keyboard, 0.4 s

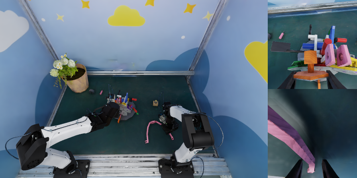R 249 871 327, 14 98 -17, 89 -5 44, 33. L -129 719 441, 10 56 82, 99 -1 -11, 53. Camera 889, 0 77 63, 100 0 0

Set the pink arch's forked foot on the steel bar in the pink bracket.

L> d1 r1 w2 x41
